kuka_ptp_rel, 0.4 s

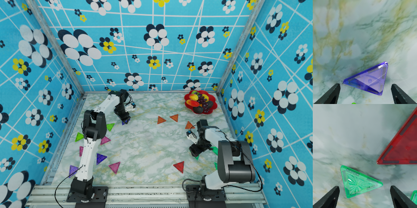R joints -1 87 42 -45 0 -34, 221 -310 22, -1 0 -100, 54 -84 -1, 77. L joints -14 146 128 -74 0 34, 467 187 18, -4 2 -100, -74 -67 2, 78. Camera -116 -49 898, 64 -1 -77, -1 -100 0

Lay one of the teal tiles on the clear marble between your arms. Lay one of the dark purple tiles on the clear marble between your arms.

R: PTP_REL {A1 -0.01, A2 0.12, A3 -0.06, A4 0.21, A5 0.00, A6 -0.01}
R: GRIP(77.5)
L: PTP_REL {A1 0.04, A2 -0.04, A3 -0.13, A4 0.15, A5 0.00, A6 0.03}
L: GRIP(77.2)
